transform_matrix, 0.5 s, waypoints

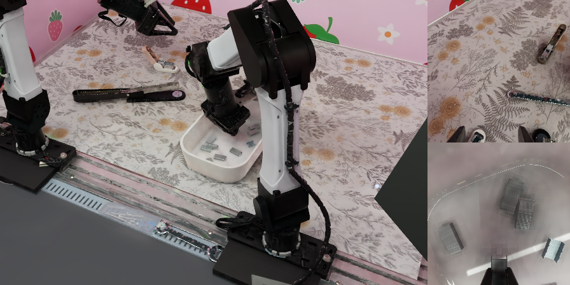R 241 -87 32, 31 -7 -95, -39 -92 -6, 11. L 408 166 156, 49 -65 -58, -79 -62 2, 47. Camera -535 -444 795, 65 34 -69, 45 -89 -2
right matrix: 0.867 -0.394 0.305 0.241 -0.392 -0.917 -0.072 -0.087 0.308 -0.057 -0.950 0.032; gripper: 0.011
left matrix: 0.371 -0.787 0.493 0.408 -0.450 -0.617 -0.646 0.166 0.812 0.018 -0.583 0.156; gripper: 0.047

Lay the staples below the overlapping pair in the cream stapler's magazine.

right matrix: 0.856 -0.395 0.334 0.246 -0.399 -0.915 -0.058 -0.086 0.329 -0.084 -0.941 0.041; gripper: 0.008
left matrix: 0.371 -0.787 0.493 0.407 -0.449 -0.617 -0.647 0.166 0.813 0.019 -0.582 0.157
